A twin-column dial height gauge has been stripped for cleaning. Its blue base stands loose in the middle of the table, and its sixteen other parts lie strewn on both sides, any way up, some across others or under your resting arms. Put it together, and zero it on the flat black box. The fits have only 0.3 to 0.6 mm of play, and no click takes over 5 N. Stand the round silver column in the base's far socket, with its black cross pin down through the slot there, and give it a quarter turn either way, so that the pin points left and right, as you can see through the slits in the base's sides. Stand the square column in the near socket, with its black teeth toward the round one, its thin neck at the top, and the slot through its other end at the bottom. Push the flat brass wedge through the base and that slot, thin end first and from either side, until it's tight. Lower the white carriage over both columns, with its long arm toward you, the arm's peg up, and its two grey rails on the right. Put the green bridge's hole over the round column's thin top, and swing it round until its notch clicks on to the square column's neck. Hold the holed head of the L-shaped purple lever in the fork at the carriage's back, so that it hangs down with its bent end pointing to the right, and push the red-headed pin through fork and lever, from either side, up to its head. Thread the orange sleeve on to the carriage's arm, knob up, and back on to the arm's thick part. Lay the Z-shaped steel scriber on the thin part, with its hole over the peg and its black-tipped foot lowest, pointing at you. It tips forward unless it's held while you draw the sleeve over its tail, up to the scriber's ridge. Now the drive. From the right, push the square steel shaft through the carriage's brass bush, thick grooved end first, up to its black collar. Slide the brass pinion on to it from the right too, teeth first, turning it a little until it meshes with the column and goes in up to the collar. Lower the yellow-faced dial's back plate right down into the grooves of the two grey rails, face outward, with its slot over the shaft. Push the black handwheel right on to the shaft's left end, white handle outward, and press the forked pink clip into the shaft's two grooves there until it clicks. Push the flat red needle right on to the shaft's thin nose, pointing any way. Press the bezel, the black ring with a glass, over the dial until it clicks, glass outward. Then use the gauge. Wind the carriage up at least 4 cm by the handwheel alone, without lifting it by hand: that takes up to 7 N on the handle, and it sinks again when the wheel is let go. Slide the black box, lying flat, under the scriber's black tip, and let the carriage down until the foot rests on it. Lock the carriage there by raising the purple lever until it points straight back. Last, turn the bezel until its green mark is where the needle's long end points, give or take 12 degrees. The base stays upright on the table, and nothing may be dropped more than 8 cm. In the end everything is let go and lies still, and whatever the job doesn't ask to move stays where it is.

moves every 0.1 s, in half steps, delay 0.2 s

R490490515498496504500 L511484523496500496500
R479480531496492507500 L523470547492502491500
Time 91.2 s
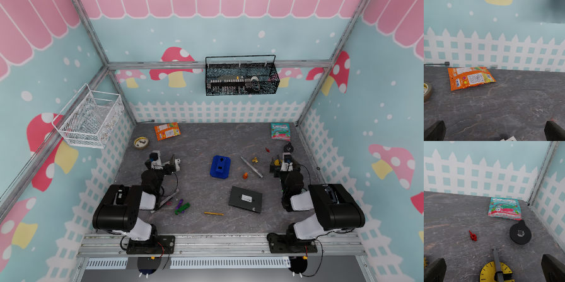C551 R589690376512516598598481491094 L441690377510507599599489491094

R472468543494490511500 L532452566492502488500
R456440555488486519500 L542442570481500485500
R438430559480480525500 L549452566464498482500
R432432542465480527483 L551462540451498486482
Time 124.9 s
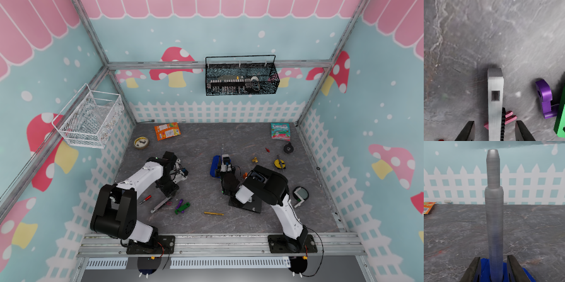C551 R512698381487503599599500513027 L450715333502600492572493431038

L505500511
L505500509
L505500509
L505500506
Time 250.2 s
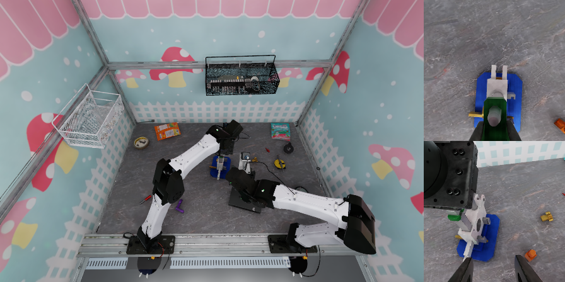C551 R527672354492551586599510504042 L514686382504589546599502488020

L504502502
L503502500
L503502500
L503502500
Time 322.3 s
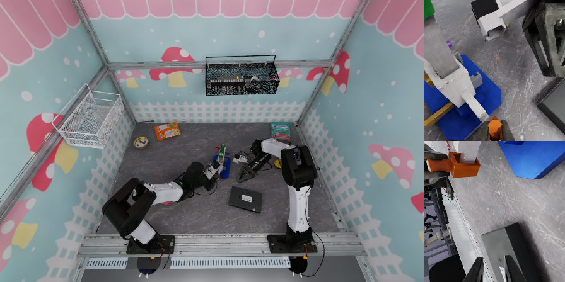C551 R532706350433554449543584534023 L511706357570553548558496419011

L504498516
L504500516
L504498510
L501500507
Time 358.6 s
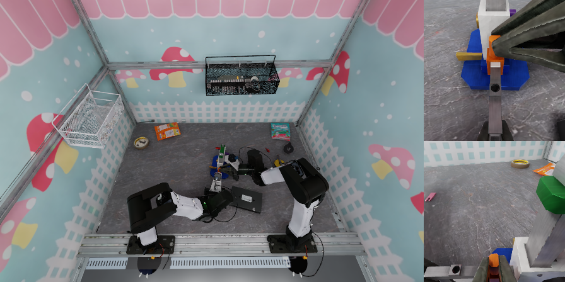C551 R509699361406530515516498599011 L509714349517552584598497482010

R498498483
R496498479
R498498480
R498498480
R498498480
R498498480
R498498480
R499498482
R499498484
R499498490
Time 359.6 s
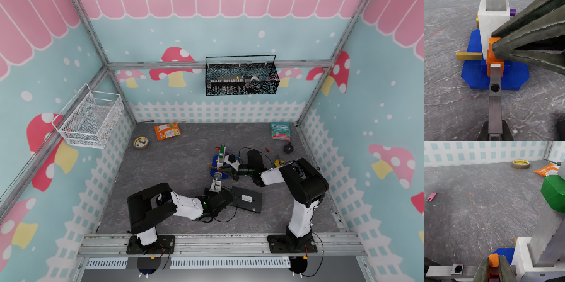C551 R509699360406529515515498599011 L509714349517552584598497482010

R500498494
R500498497
hold
hold
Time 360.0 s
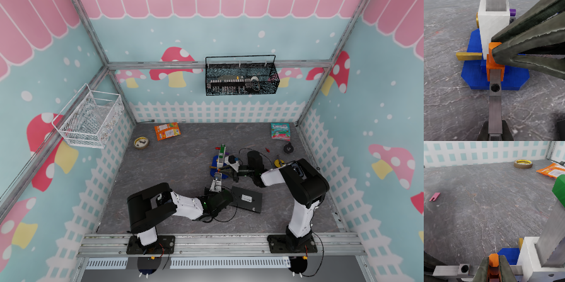C551 R509699359405529514514499599011 L509714349516552584598497482010

hold
R500498497
R499498490
R498498486
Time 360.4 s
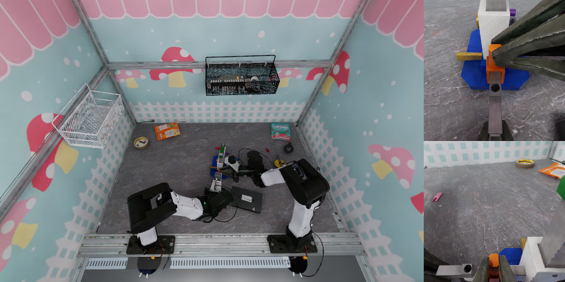C551 R509699358405530513513500599011 L509714349516552584598497482010

R498498483
R498498486
R498498486
R499498493
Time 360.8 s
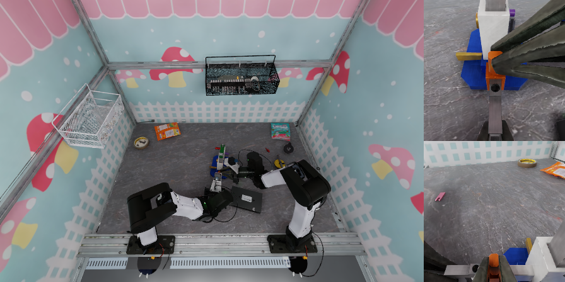C551 R509699356405530512513500599011 L509714349517552584598497482010

R499498496
hold
hold
R500498497501500501514 L500500500500500500514
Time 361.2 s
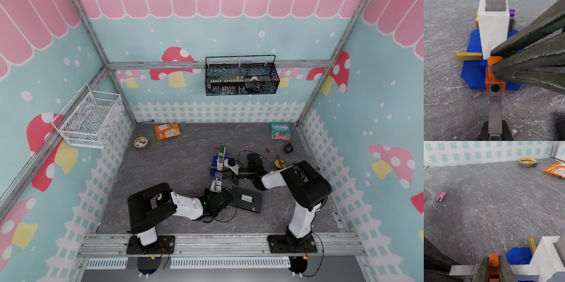C551 R508699355406530513514500599011 L509714348517552584598497482010

R500498497503498500513 L500500500500500500513
R528490504503504500511 L496486479500500500511
R559480519506510500500 L501454463506498492500
R560480517504510499500 L505442465509498486500
R564478539504520499500 L503440483512494483500
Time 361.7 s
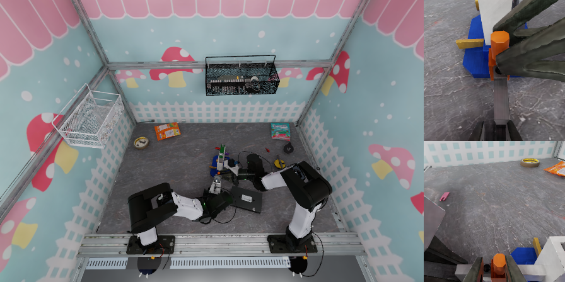C551 R510698353405530513514501599023 L507719344516557580598504479021

R562484551504528496500 L501450507513488485500
R554494548502526496500 L500460514512488486500
R563492558503534494500 L504460516512490486500
R569488564504540496500 L507458516513490485500
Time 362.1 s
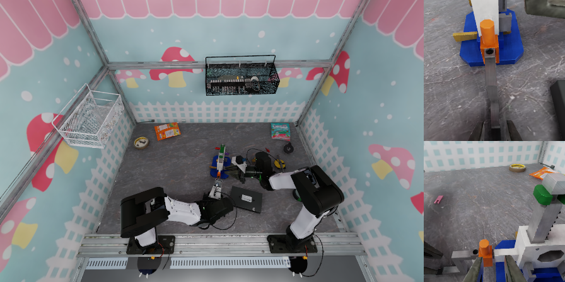C551 R518693358406528522522497598023 L507716339517558580597503477021

R569488561503540494500 L509458516513490485500
R577484564504542496500 L511460514513492485500
R582480566504544496500 L512464513510494485500
R583484562502544496500 L512472510507496487500
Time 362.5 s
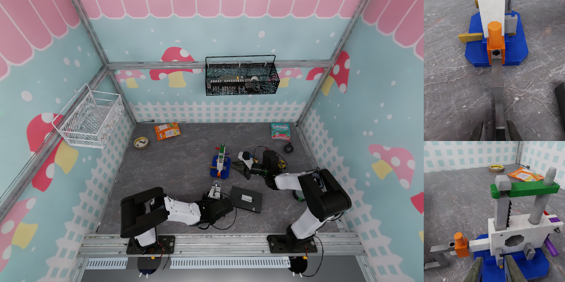C551 R526689364411527536535494593023 L506714340516556582598502480021

R587484560502546496500 L511482506503498492500
R592484556500548497500 L508492503
R589488551500546497500 L506498500
R595490548500546497500
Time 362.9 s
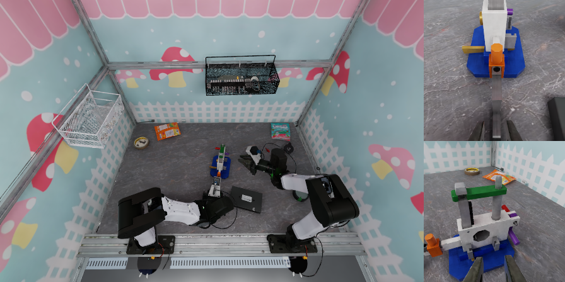C551 R536685372419526552552492585023 L508711342517552584598497482021

R601490545500548497500
R596494541499546499500
R601496537497548497505
R605498533497548497505 L500504500
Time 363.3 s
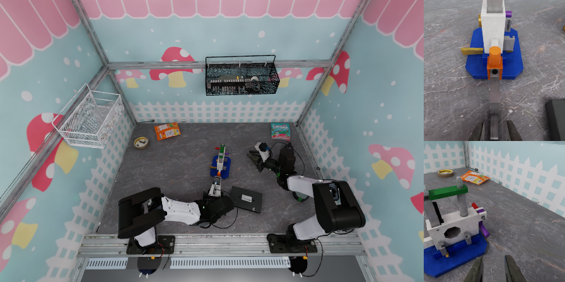C551 R548682377430525567567490574023 L508710342517552584598497482021

R601502528496546498500 L499504499
R606510521494548497500 L500504497
R609518516492548497500 L500504497
R602520511492546497500 L499504499
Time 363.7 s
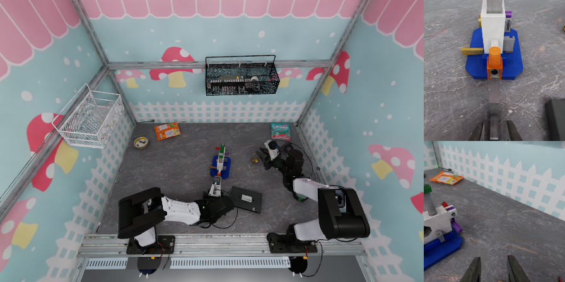C551 R560681380443525578579490560027 L508710342517552584598497482021

R602528506489546497500 L499504499
R602536500486546497500 L499504499
R598540496485544495500 L500504497
R597550489482542495500
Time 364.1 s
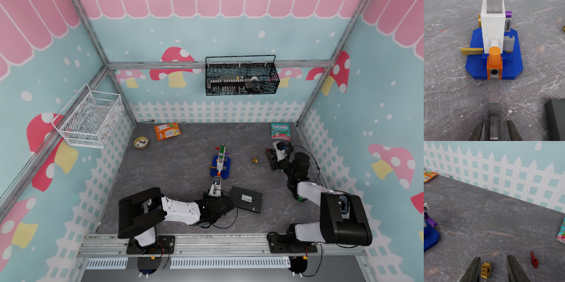C551 R572684380459529586589492545027 L508710342517552584598497482021

R590558481479540495500
R575552484482534495500
R568556479482532495500
R569560474480532494500
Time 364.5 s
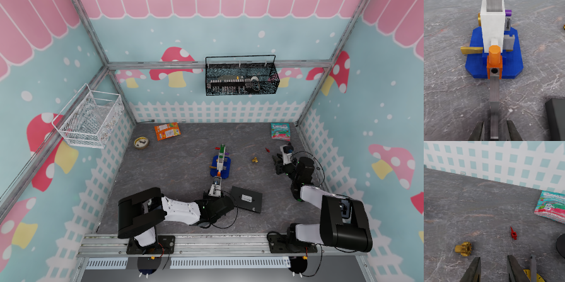C551 R582691378473538589595495532027 L508711342517552584598497482021

R570566467478532494500
R566560468479532495500
R557550473482528495500
R547532483487522495500
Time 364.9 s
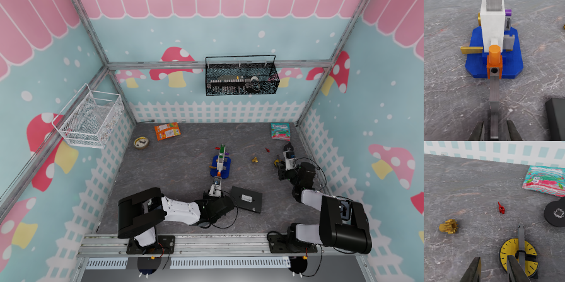C551 R588699374481545587597496523027 L508711342517552584598497482021

R544528486489520494500
R541524486490518493500
R540526484489518494500
R539524486490516495500
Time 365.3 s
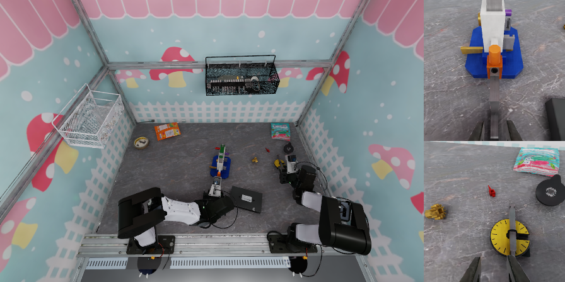C551 R592704371487551585599497517027 L508711342517552584598497482021

R537522487492516494500
R534522487492516494500
R534522487492514494500
R536520488492514494500
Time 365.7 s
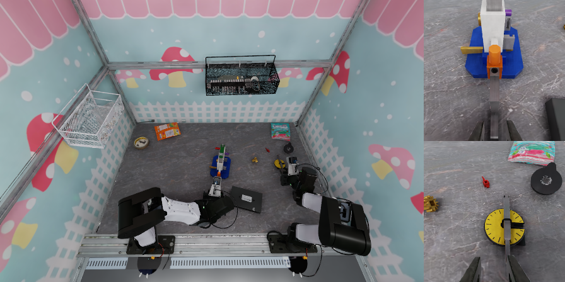C551 R593707369490554583599498513027 L508711342517552584598497482021

R533516491495514494500
R527514494495512494500
R526510495496510493500
R524506499497510494500
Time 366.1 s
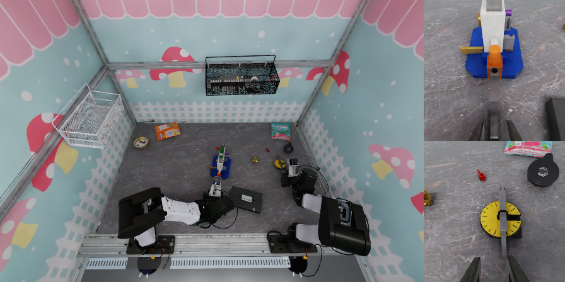C551 R595709367492556582599498511027 L508711342517552584598497482021

R524506499497510494500
R524506499497510494500
R521504499497508494500
R516504499497506497500
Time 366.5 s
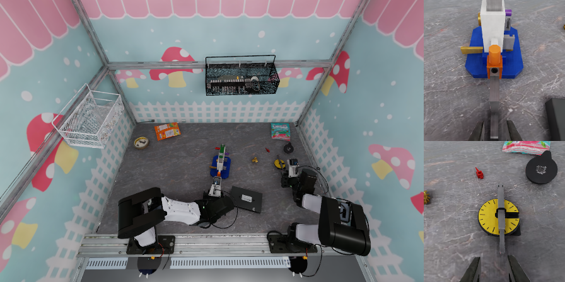C551 R596709367494556582600497509027 L508711342517552584598497482021

R508504500
R504502502
hold
hold
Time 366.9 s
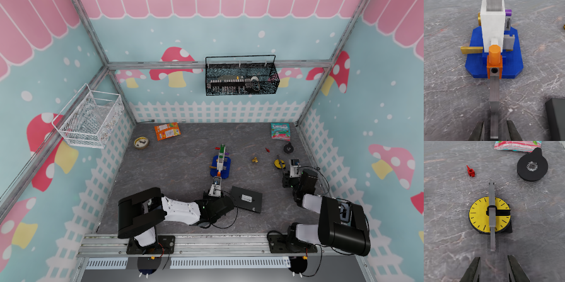C551 R598709367497557582600496506027 L508711342517552584598497482021

hold
R498498504
R498496504
R500496506
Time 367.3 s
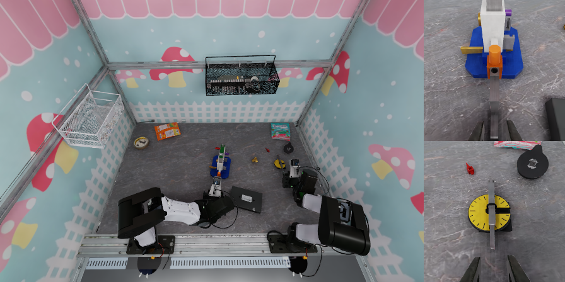C551 R598710367497558581600496506027 L508711342517552584598497482021

R498494504
R500496503
hold
hold
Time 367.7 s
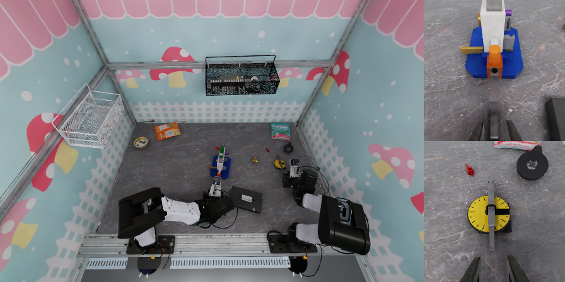C551 R598710367497558582600496506027 L508711342517552584598497482021

hold
R497504511
R495510521501496501500
R494512528
R495506527506498503500
R492496527510498502500
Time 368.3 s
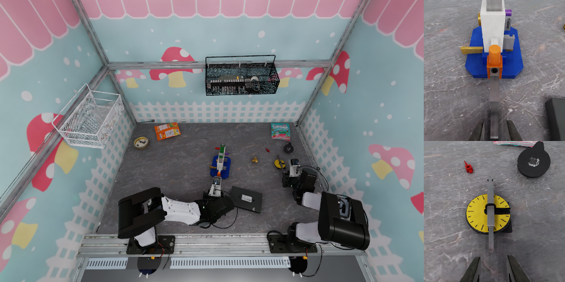C551 R598713369497560580600497507027 L508711342517552584598497482021

R492494527508498500500
R492494527507498502500
R494496525507500502500
R495498521507500502500
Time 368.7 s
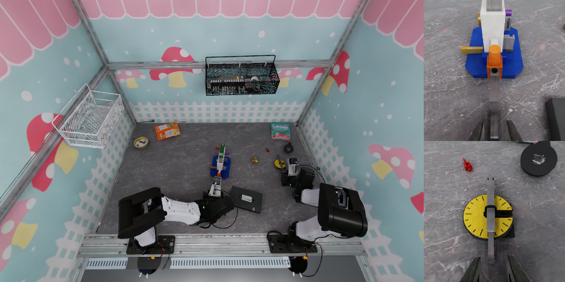C551 R598714371496559580600497508027 L508711342517552584598497482021

R494498514
R495494510
R495490510506500500500
R496492507
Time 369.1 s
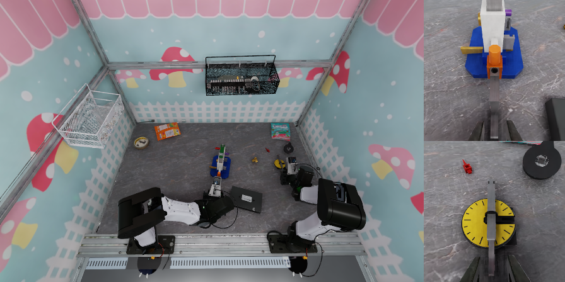C551 R598715373495559581600497508027 L508711342517552584598497482021

R496492507
R494494505
R496496504
R498496504
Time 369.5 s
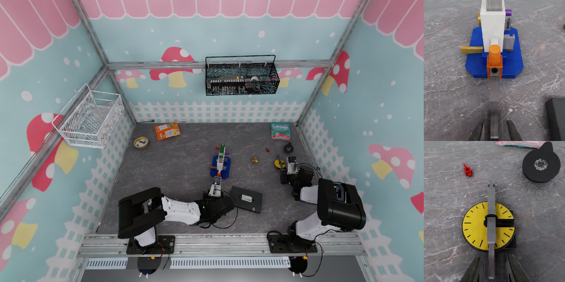C551 R598714374495558581600496508027 L508711342517552584598497482021

hold
hold
hold
R500502500499500501472
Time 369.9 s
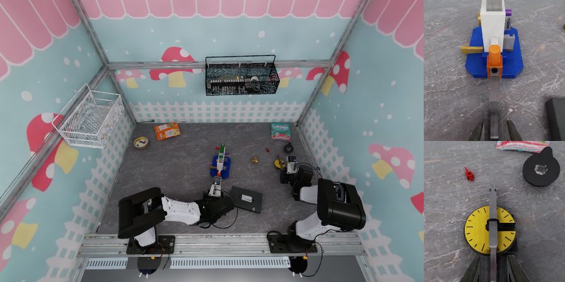C551 R597713374495557582600497508027 L508711342517552584598497482021

R500502500500500500472
R500502500500500500488
R499502499500500500495
R499502499500500500495
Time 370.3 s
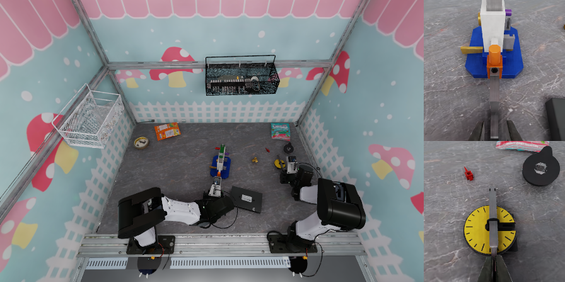C551 R598713374495557582600497508005 L508711342517552584598497482021

R500502497500500500495
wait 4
R500476497
R500450497
R480436502499488499495
R464430512500474497495
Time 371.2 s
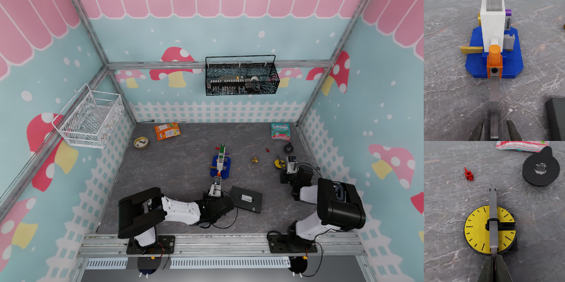C551 R597713374495557582600497508005 L508711342517552584598497482021

R442452511497460497495
R425476502493450496495
R418482495493444496495
R415474495499440496495
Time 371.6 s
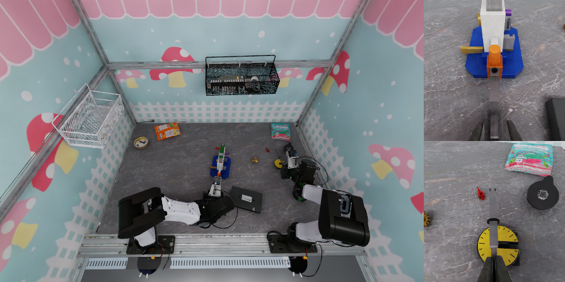C551 R592704376486556581598495520005 L508711342517552584598497482021

R417464496503438497495
R414462493506438497495
R413462489507438499495
R413466483506438500495
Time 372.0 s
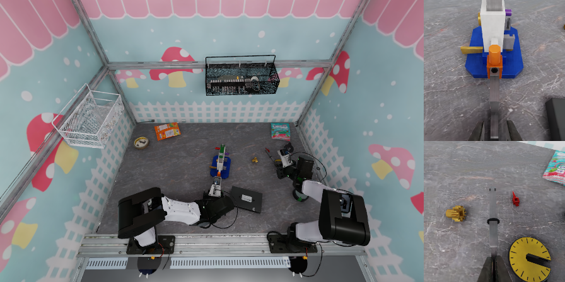C551 R582701376469557576591494542005 L508711342517552584598497482021

R414466479507438502495
R416466478506436503495
R416466472507436504495
R416466469505436506495
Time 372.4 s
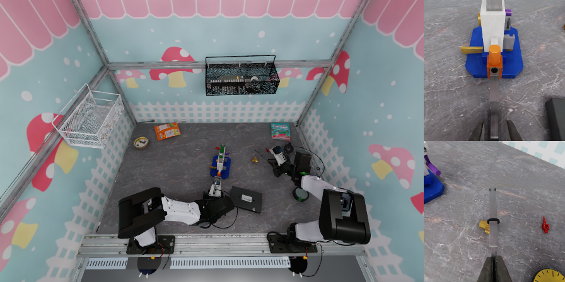C551 R570696374448555566574490567005 L508711342517552584598497482021

R417468465507438507495
R419468464507438510495
R420474465504438513495
R420478465502438514495
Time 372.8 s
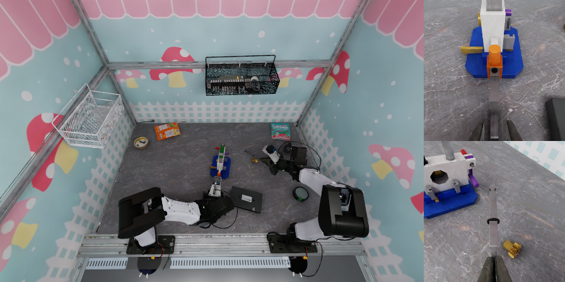C551 R560692372433552553556488582005 L508711342517552584598497482021

R421504475497440511495
R427526481490446510495
R445530483488458508495
R464534482487472504495
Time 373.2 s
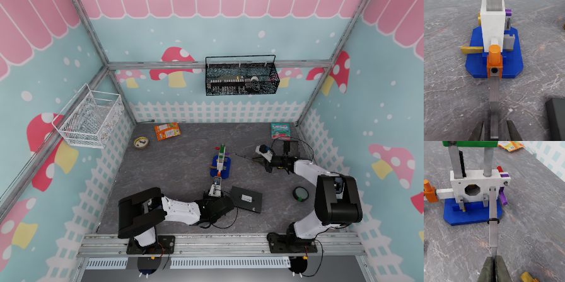C551 R548692371419549531529488595005 L508711342517552584598497482021

R475526482489482503495
R479522490489486503495
R482522492489488503495
R487516493489490503495
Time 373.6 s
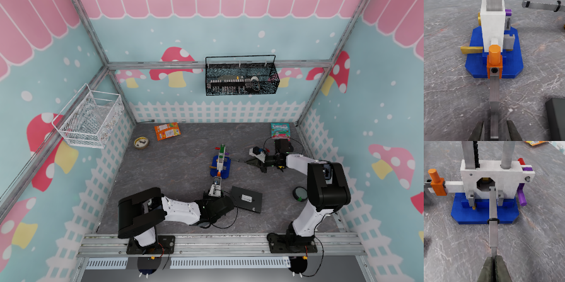C551 R544700371417552520519492598005 L508711342517552584598497482021

R483506491491492503495
R479498490491494503495
R476494489493496504495
R478494494494498503495
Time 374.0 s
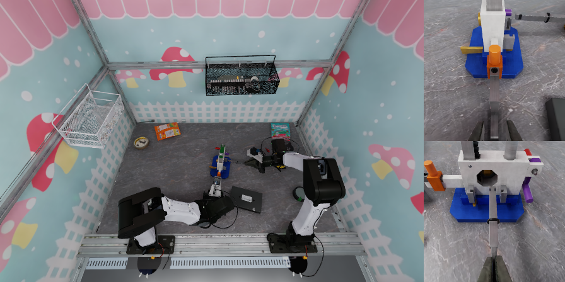C551 R543703371417553517516494598005 L508711342517552584598497482021

R479494498494498503495
R483496497494498503495
R487496495493498504495
R493496496493500504495
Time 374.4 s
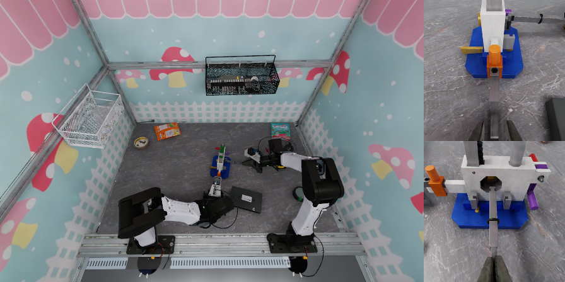C551 R539702371416553516515494599005 L508711342517552584598497482021

R496496496494500503495
R497496494494500503495
R496498493493498501495
R496498493494498503495
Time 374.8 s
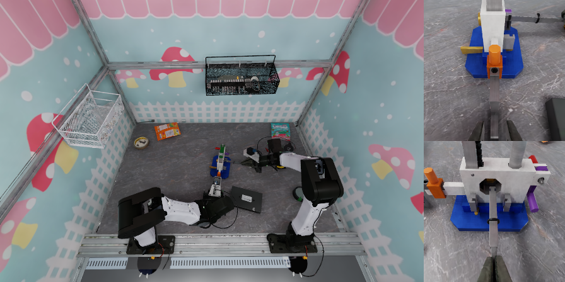C551 R539702372416552517516494599005 L508711342517552584598497482021

R496498493494498503495
R497498494
R499498496
R499496496
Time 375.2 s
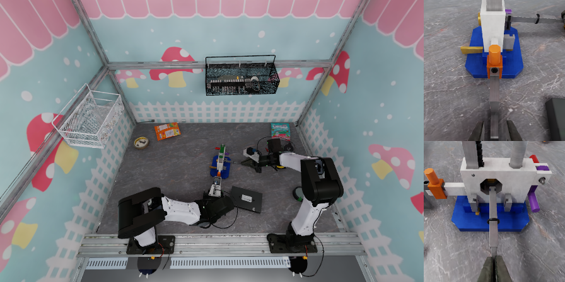C551 R539702371416553516516496599005 L508711342517552584598497482021

R497496497
R499496499
hold
hold
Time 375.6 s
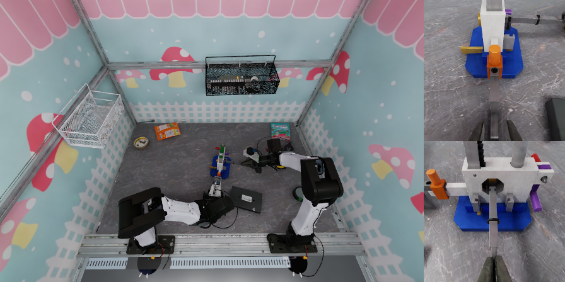C551 R539702371416553515516497599005 L508711342517552584598497482021

hold
hold
hold
R494500503500500497495
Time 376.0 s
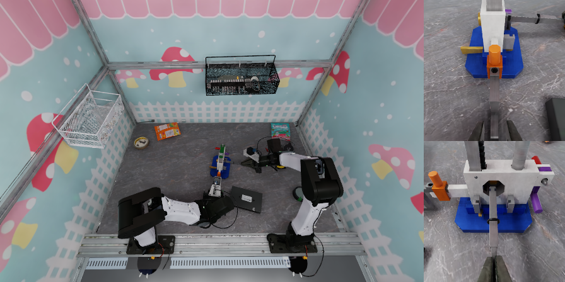C551 R539702371416552514515497599005 L508711342517552584598497482021

R487498504500500494495
R487500504
R486502502499502493495
R490506504497504491495
R493506507499506490495
R491506508500506489495
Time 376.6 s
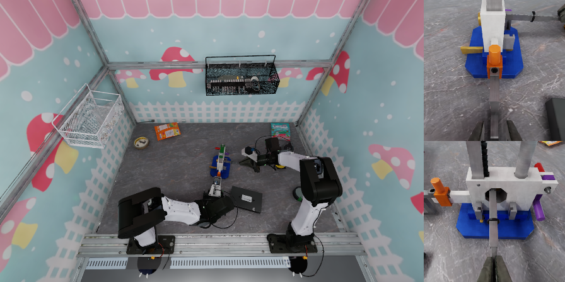C551 R536701371416552513513498599005 L508711342517552584598497482021

R490506510499506487495
R490504510500504489495
R495502510500504492495
R503506506500506492495
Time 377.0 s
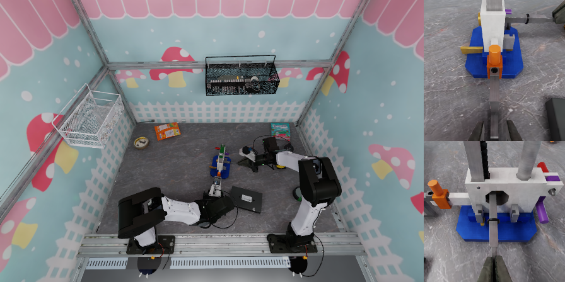C551 R533701371417554512513498599005 L508711342517552584598497482021

R505510506499506493495
R505510506499506493495
R505508506502504493495
R504506504500504494495
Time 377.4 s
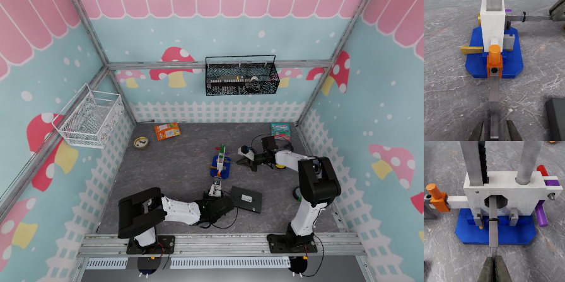C551 R533701371418555513514498599005 L508711342517552584598497482021

R503504503
hold
hold
hold
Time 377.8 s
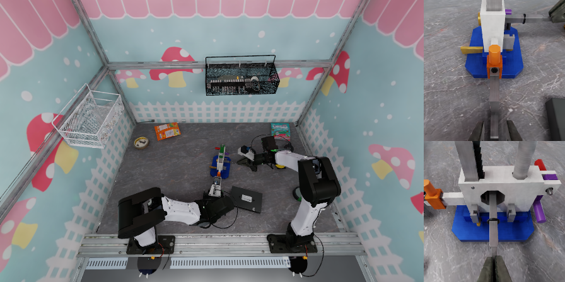C551 R533702372419557514516498599005 L508711342517552584598497482021

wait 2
R497498497
R497496497
R497496497
R499496499
